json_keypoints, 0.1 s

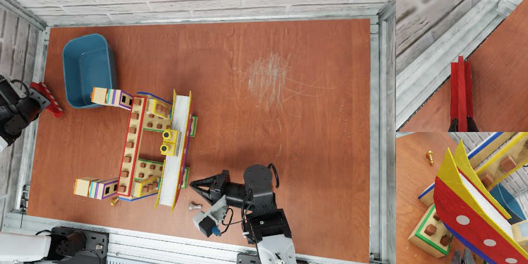R 226 -82 112, 7 96 -27, 72 14 68, 4. L 464 486 64, 49 48 -73, 69 -72 -1, 6. Camera 318 -181 696, 9 17 -98, 7 -98 -17
{"right": {"points": [217.6, -197.8, 144.1, 216.9, -84.1, 104.0, 234.3, -80.8, 120.2]}, "left": {"points": [404.5, 428.5, 151.2, 472.6, 476.6, 63.9, 454.8, 495.3, 64.1]}}

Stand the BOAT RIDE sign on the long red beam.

{"right": {"points": [217.6, -197.9, 144.1, 216.6, -84.2, 103.7, 234.6, -80.8, 120.5]}, "left": {"points": [389.9, 404.1, 235.3, 460.9, 451.3, 150.3, 447.9, 466.5, 150.2]}}
